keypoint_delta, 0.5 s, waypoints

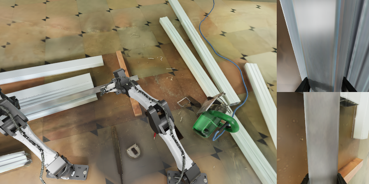R -144 875 637, -48 68 55, -26 -71 66, 36. L -680 881 439, 3 100 1, -36 1 93, 43. Camera 949, 1 83 55, 100 -2 0

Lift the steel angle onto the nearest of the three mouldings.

R503491502489475522507525475 L504485501511500458481501539
